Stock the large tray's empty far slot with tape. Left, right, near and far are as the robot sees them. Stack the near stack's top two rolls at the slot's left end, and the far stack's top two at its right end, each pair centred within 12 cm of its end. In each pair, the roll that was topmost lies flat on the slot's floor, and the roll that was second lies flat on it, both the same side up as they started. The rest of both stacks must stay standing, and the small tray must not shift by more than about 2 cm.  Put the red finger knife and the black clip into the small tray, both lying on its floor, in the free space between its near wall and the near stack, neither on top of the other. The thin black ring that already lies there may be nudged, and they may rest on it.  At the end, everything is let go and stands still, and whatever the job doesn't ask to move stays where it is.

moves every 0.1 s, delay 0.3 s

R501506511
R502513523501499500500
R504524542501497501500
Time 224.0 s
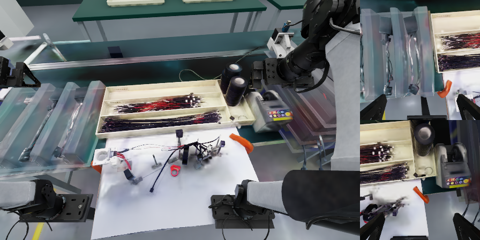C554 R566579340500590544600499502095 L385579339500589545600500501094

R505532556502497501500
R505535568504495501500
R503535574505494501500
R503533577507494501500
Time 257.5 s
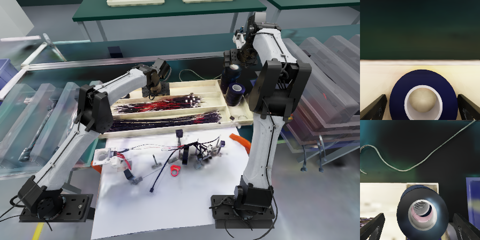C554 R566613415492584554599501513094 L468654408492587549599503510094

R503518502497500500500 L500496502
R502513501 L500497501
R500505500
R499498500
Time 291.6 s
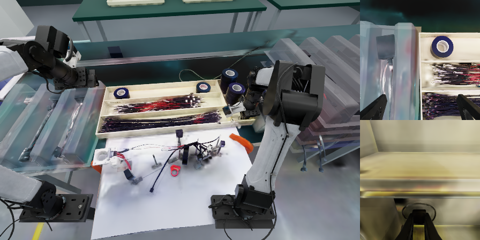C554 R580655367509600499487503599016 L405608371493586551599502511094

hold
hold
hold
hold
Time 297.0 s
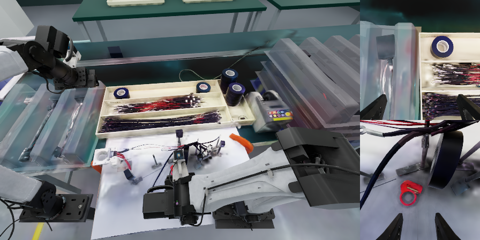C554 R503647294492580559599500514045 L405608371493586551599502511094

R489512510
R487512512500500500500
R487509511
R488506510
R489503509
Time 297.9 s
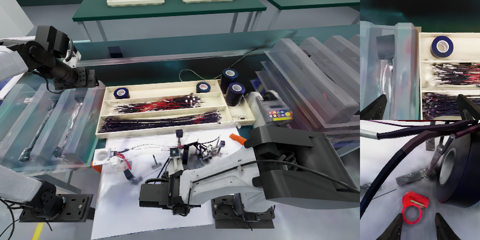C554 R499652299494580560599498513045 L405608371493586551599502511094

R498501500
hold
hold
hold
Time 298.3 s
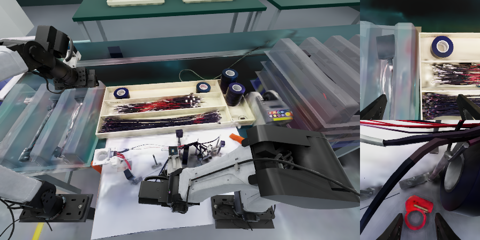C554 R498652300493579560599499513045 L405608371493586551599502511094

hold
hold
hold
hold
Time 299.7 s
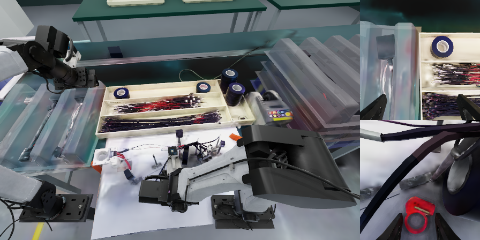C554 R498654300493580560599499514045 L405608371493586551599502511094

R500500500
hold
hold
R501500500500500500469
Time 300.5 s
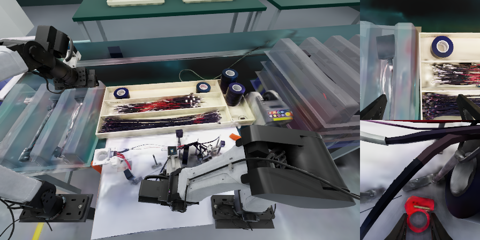C554 R497654301491579560599500514033 L405608371493586551599502511094

R501500499500500500487
R502495495
R504490491500500498490
R506482483
R505474478
R502465476
R504461477501503503490
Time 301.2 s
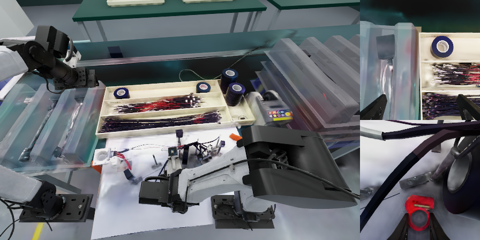C554 R498653299493580560599498515029 L405608371493586551599502511094

R507453484500504501490
R508447490499504500490
R508439498498504499490
R508437501498503498490
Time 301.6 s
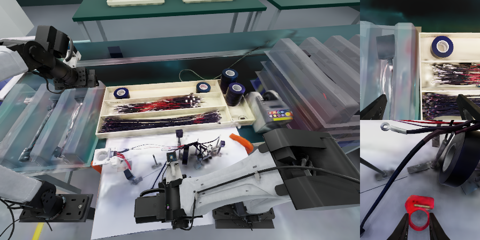C554 R498645291491580559598499517029 L405608371493586551599502511094

R511443510495500492490
R513451519492497487490
R515467529488490478490
R513479533484483472490
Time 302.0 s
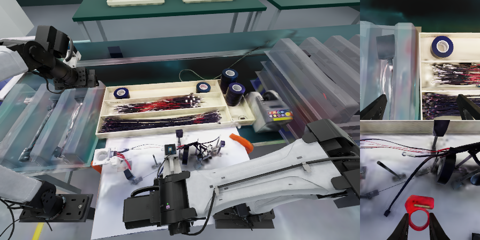C554 R496627290490581557599502515029 L405608371493586551599502511094

R512489534482478471490
R510495534480475472490
R511495535478472478490
R512494538477472484490
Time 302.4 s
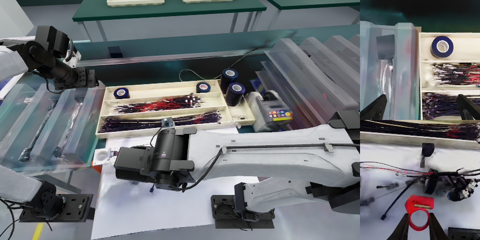C554 R499616301503588548598487517029 L405608371493586551599502511094

R514494539476471488490
R515495539476470491490
R517497540477469496490
R521498541479468500490
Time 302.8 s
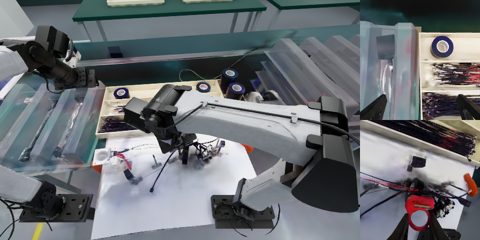C554 R504615316516594530588473538029 L405608371493586551599502511094

R525499541480468504490
R527499540480467506490
R531501541484467509490
R535502540488467512490
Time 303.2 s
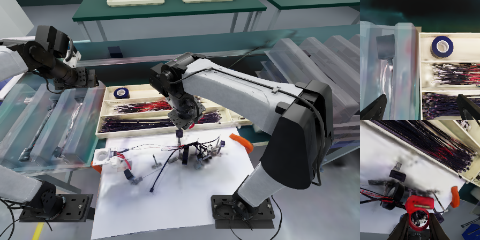C554 R513615332517598512577479561029 L405608371493586551599502511094

R541503537491467515490
R542502538493466517490
R546504537498466518490
R550505534502467518490
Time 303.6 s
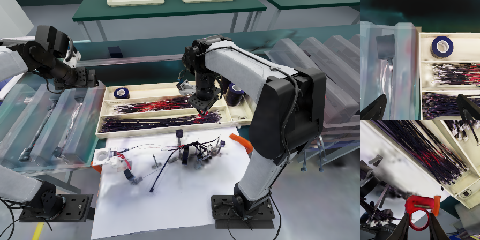C554 R527617347509600499562495579029 L405608371493586551599502511094

R554506529506467518490
R556505532510468518490
R547511530510470517490
R538517528510473515490
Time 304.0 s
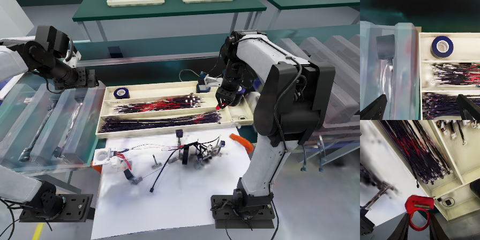C554 R548620358496600494542507591029 L405608371493586551599502511094

R524526523508477511490
R515531521506481508490
R508529519506485505490
R506527518505489504490
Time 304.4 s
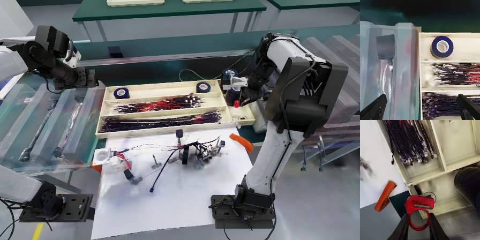C554 R568625365483599497521507597029 L405608371493586551599502511094

R503515514505493504490
R500508509504496504490
R497502506503498504490
R495500504502499504490
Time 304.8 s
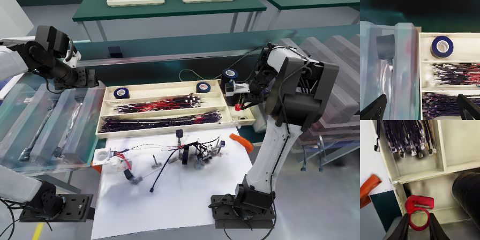C554 R571635369481598497507505600029 L405608371493586551599502511094

R495500503501499504490
R495500502501499504490
R496501502501500503490
R497501501
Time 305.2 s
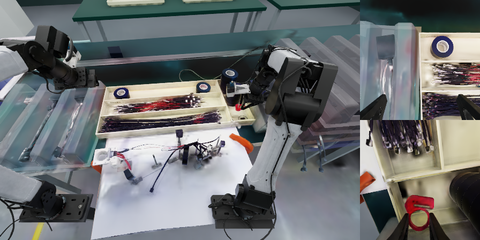C554 R572636370480598498505503600029 L405608371493586551599502511094

hold
hold
hold
hold
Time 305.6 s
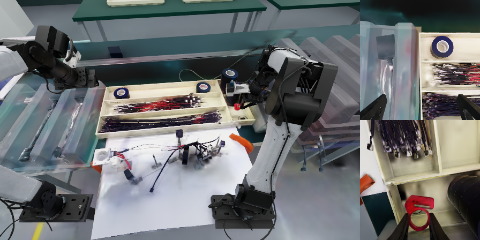C554 R571636371478597499504502600029 L405608371493586551599502511094

hold
hold
hold
hold
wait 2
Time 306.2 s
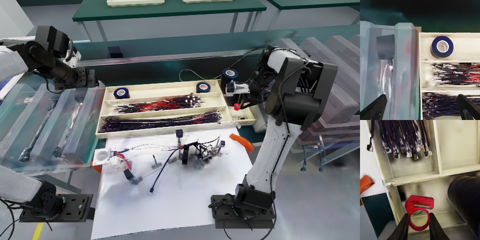C554 R571636371477597499504502600029 L405608371493586551599502511094

R502509500499497499490
R502519500499494498490
R503526500499492498490
R503527501500491497490
R504522503502493497490
R504518504502495497490
R504516504502496497490
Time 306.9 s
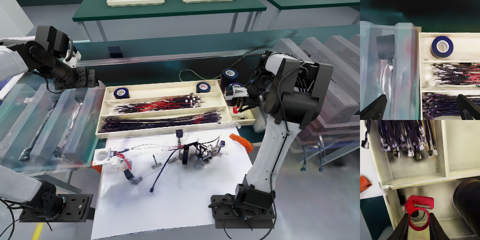C554 R571642370476597496501504600029 L405608371493586551599502511094

R504516503502497497490
R503517502501497497490
R503517502501498497490
R503511503501498497490
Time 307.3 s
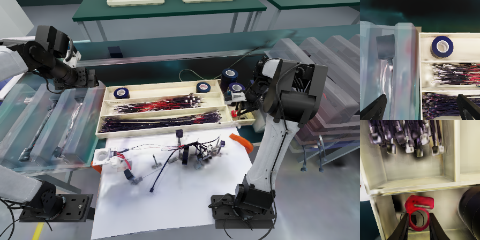C554 R571648370477597496498503600029 L405608371493586551599502511094

R503506502501498497490
R503503502501498497490
R503503502501498497490
R503503502501498497490
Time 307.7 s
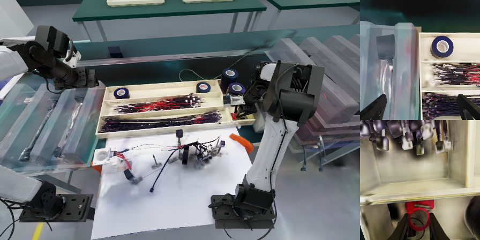C554 R571652370477597496497503600029 L405608371493586551599502511094

R503503502501498497490
R503503502501498497490
R503503502501498498490
R503502501501499498514
R503502501501499498509
R502502501501499498506
hold
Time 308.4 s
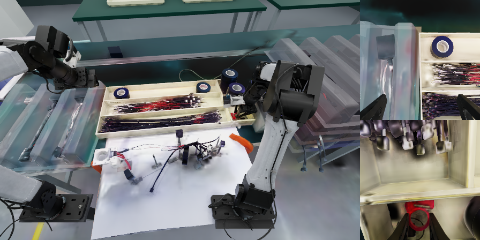C554 R571653370477597497496503600029 L405608371493586551599502511094

R499497499
R498497498
R498497498
R498486498
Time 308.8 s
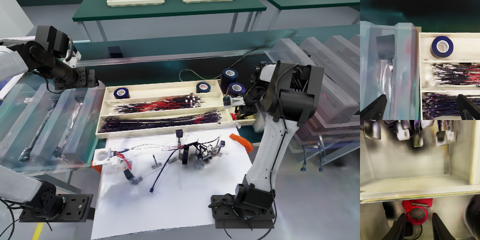C554 R572654371480598498496501600037 L405608371493586551599502511094

R498474498
R499462500
R499452501
R498442499
R497434496
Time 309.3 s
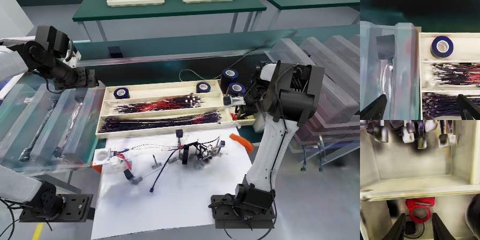C554 R572652370480598496495503600037 L405608371493586551599502511094

R491427491501501501540
R485425484500501501540
R482435479499501501540
R481446479499501501519
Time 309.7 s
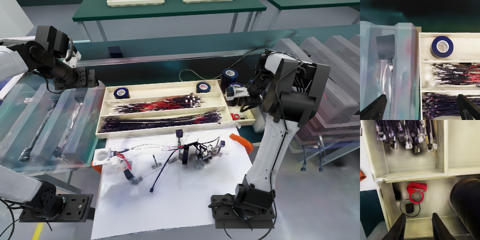C554 R573639372480598497495502600046 L405608371493586551599502511094

R487464484499502501510
R492477489
R496484494
R497485497
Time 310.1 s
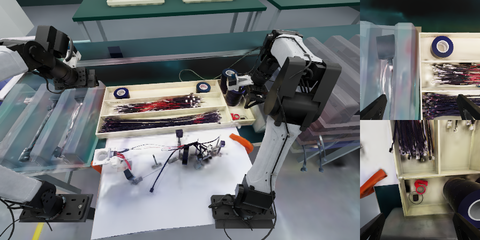C554 R569623369480598497494502600094 L405608371493586551599502511094

R497485498
R497486499
R497486500503501500500
R498488500
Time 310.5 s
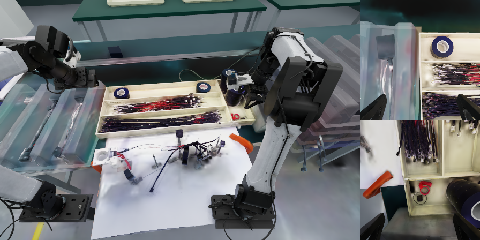C554 R568622367479598494494505600094 L405608371493586551599502511094

R498493501
R498499500
R498502501
R498503501
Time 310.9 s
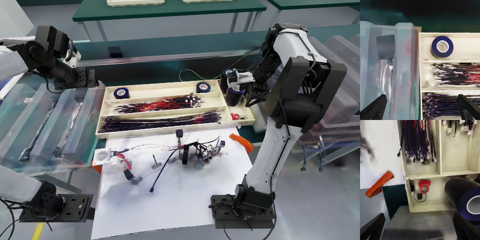C554 R568618367480598497496502600094 L405608371493586551599502511094

R499503501
R500503501
R500503500
R500503500
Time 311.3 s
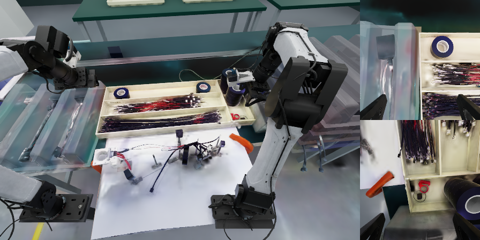C554 R568618367480598497496502600094 L405608371493586551599502511094

R501503500
R501503500
R501503500
R500503500
R501503500
R501502500
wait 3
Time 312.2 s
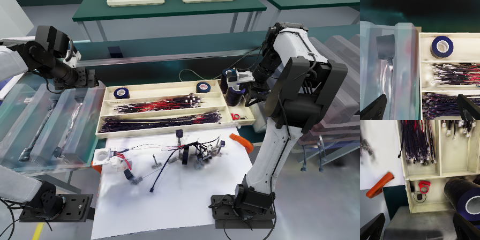C554 R567618367479598497496502600094 L405608371493586551599502511094

hold
hold
hold
hold
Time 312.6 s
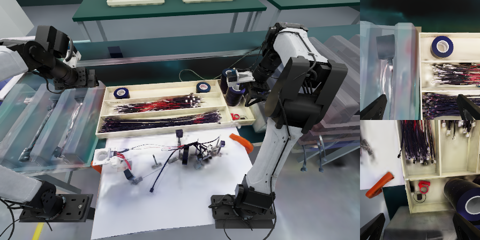C554 R567618367480598497496502600094 L405608371493586551599502511094

hold
hold
hold
hold
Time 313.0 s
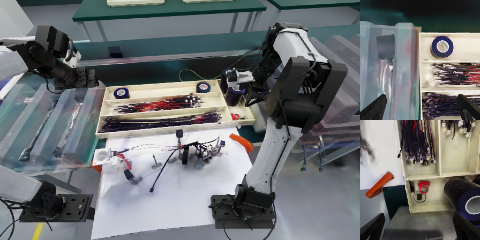C554 R567618367480598497496502600094 L405608371493586551599502511094

hold
hold
